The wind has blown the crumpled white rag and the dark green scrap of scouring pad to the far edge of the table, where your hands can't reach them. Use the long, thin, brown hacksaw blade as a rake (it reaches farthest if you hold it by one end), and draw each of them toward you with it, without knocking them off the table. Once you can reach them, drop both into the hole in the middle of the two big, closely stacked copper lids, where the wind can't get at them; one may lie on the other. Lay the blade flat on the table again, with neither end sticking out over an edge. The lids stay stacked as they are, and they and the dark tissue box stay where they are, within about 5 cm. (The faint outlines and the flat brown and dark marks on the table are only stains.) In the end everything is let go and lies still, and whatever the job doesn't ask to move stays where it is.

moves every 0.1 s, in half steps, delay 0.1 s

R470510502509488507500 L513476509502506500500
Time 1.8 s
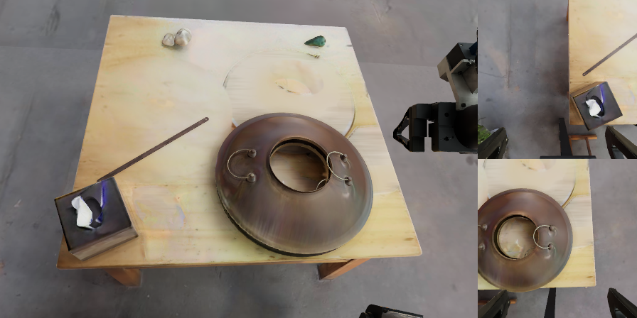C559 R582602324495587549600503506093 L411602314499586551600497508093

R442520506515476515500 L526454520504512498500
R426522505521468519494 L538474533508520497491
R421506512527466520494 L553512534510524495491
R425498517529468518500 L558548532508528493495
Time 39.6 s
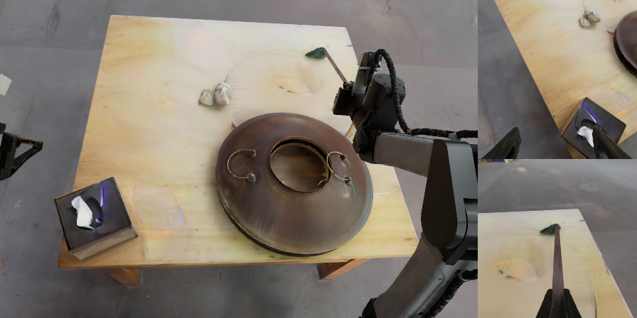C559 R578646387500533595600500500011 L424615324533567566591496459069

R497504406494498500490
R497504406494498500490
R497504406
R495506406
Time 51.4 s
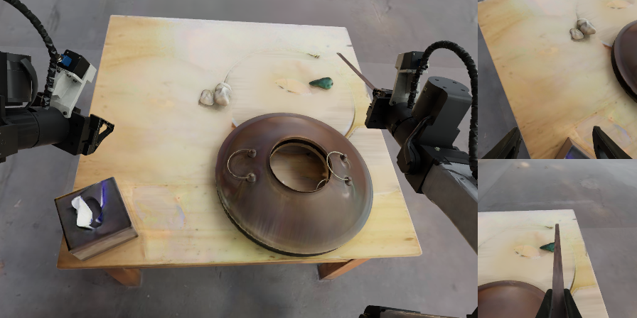C559 R584626370497537593600500503012 L448628343533568565591495459069

R521508569510494501500 L532514558508486501506
R526512586510494501500 L547516567508488501500
R521516565508494501500 L538506555508490499500
R520520561506494502500 L532500560512488499500
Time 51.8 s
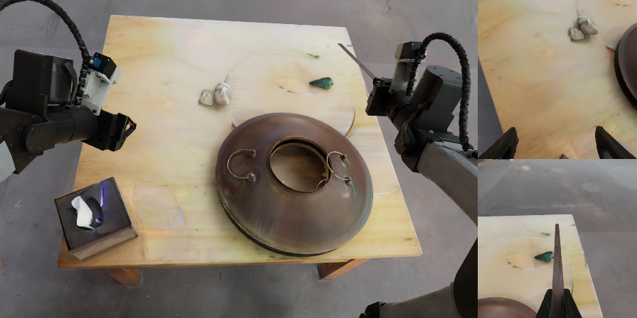C559 R587629381496535594600500504012 L455634349532569565592495461075

R521518567508494501500 L537498564512488499500
R528520582508494499500 L549506575512488499500
R520524561506496500500 L538506557510492499500
R520528559504496502500 L536506558508490499500
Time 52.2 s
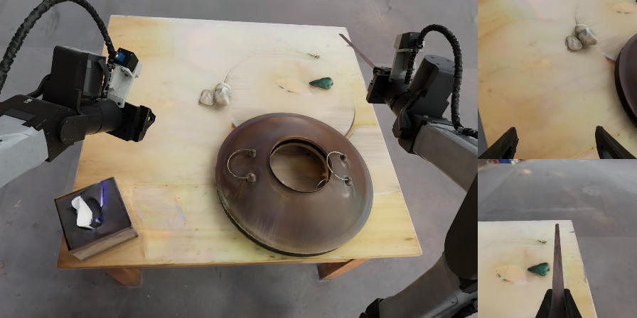C559 R591631392496532595600499505012 L463638357531568567593495462075

R523528565504496502500 L538504561510488499500
R530530582506494502500 L551506575510488499500
R526532558 L540508553508492499500
R519548543 L536512554508490499500
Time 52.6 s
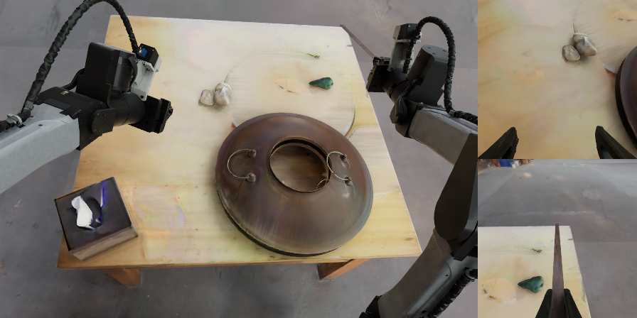C559 R594633403495529595600499506012 L470641365530567568593495464075

R515556535 L538512557508488499500
R515564543502496502500 L551514573510488499500
R512556531 L542512553508492499500
R511560515 L538514551506492502506
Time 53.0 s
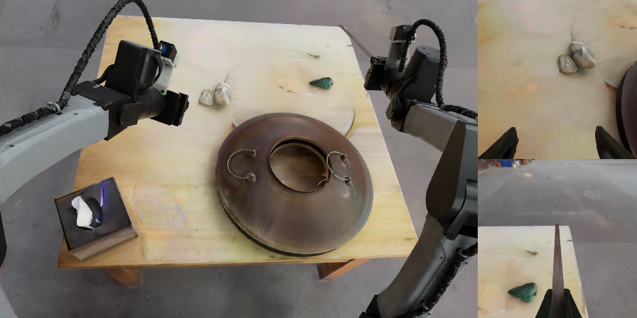C559 R596642408494530595600499506012 L478645373528566569594495466076

R506558506 L538514555506490502506
R506566504 L551518569508488501500
R506566500 L537522545504490502500
R503578490492498503500 L537528541502490502500
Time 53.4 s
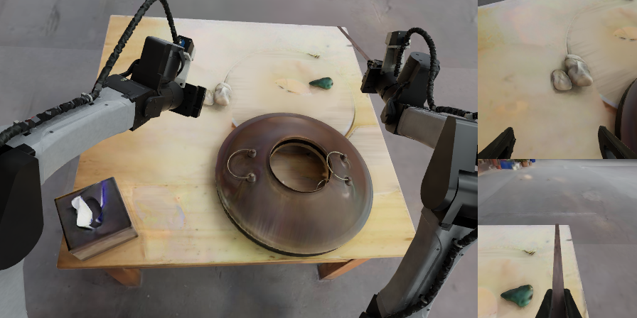C559 R596645410494527596600499507012 L486648381527565571594496467080

R503580482484498501500 L538524549502490502500
R504584478480498501500 L549524565504490502500
R505578480482498501500 L535526544500492502500
R504592476476498504500 L535538536498492504500
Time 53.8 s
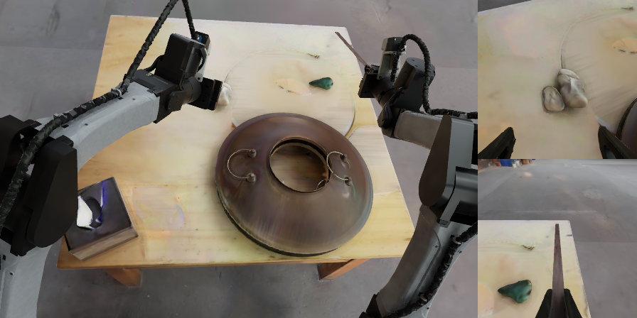C559 R596648409494530595600498507012 L494650390527562573595495469080

R504604474472498504500 L535542540496490504500
R504612472468498504500 L548540555500488504500
R504606472470498504500 L533538536498490504500
R504624468464500505500 L511536511494492506500
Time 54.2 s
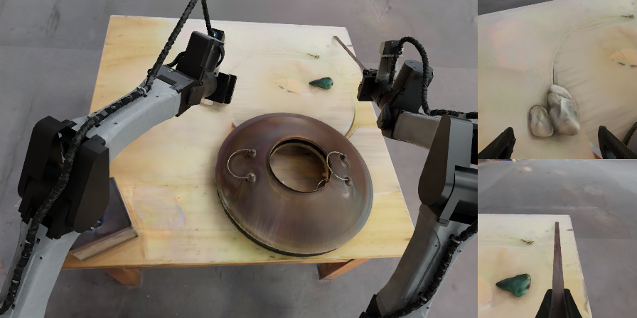C559 R596651408494533594600497507012 L501653398527561575595495470080

R504638466458500503500 L492526497492492507500
R504644466456500503500 L488512501498492506500
R504640466456500505500 L490510505500494504500
R504622468462500505500 L490512505500494504500
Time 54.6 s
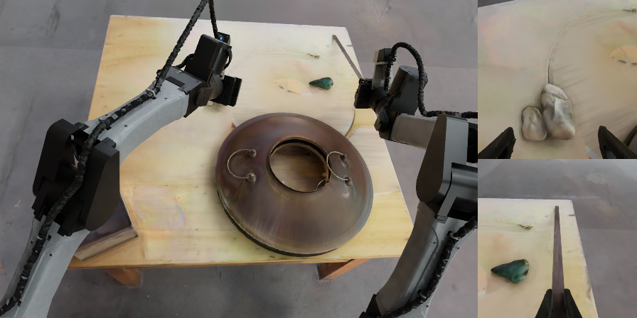C559 R596662406494543590600498508012 L501655397525563574596496472080

R504604472466500504500 L492512505498496504500
R502588474472500504500 L496512502
R502576476476500504500 L498510500
R502568478480500503524 L498504498
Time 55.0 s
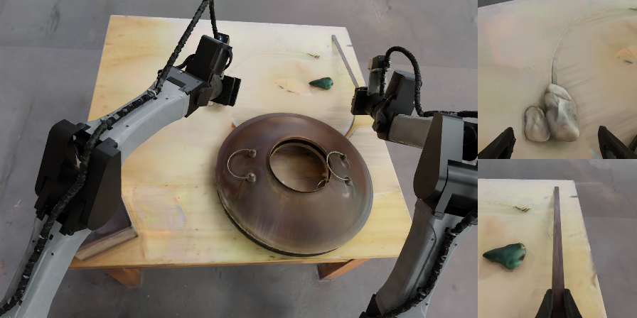C559 R596666405493549587600498508017 L501657397522564574596497473080

R503564480482500503524
R505558482484500503514
R505552484486502505500
R503544486488500503500
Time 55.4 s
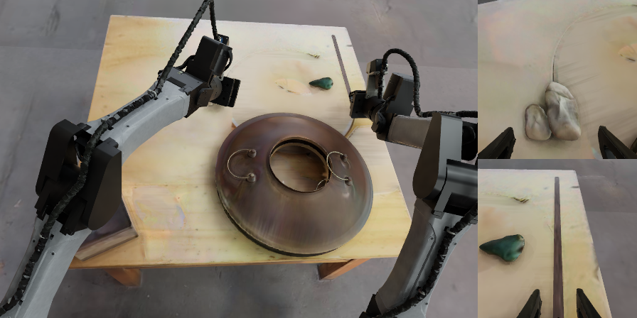C559 R596671403493553584600499508035 L500657397522564574596497473080

R503526490492502503500
R502480496
R498442498500504502500
R498426502
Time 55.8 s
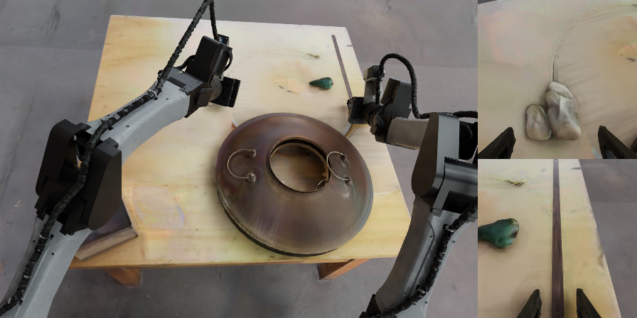C559 R596675401493559581600501508035 L500657397522564574596497473080

R485404515508518499507
R472388528514532501507
R456398533516544501509
R446414534516548503506
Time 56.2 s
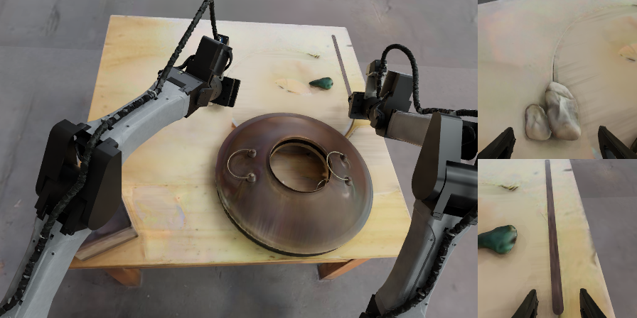C559 R591667404504558582600500495045 L500657397522564574596497473080

R456428529514554503509
R470432526514558503506
R478438526512562503509
R477452522510562503506
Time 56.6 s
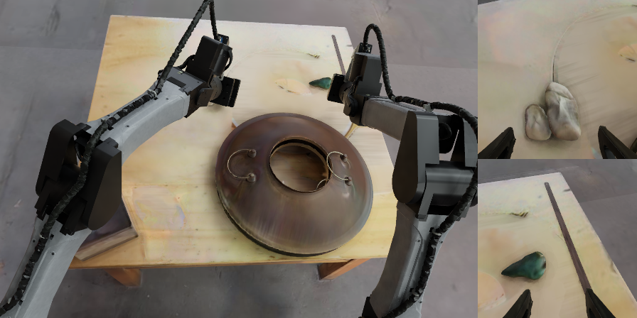C559 R583659409520553582597501475055 L500657397522564574596497473080

R473474516506562504509
R472492508502562504506
R474496504500560504509
R478494500500556504506
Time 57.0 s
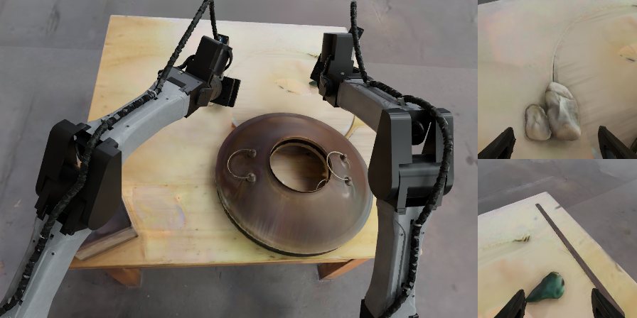C559 R575654415542550575586504449067 L500657397522564574596497473080

R487494493500546502500
R497506486498538500505
R501520482498530498505
R501524486498524498500
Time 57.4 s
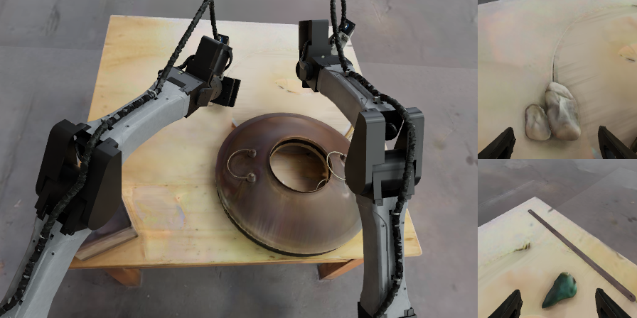C559 R573655416553551568577505436073 L501657397522564574596497473080

R495524488498518498500
R492514495502516498500
R490508497504514498500
R488506497504514498500
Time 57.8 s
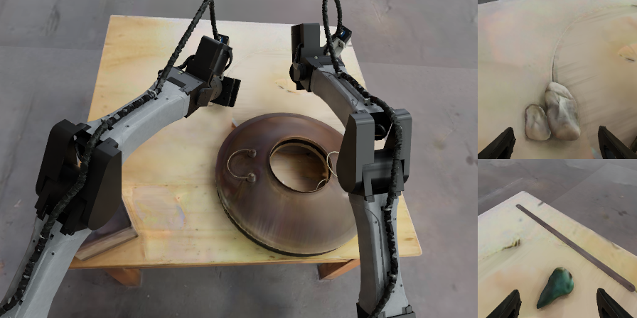C559 R573658416557552564573505432073 L501657397522564574596497473080

R490504495502510498500
R494500494502508498500
R495496492502506498500
R498492496504506498500
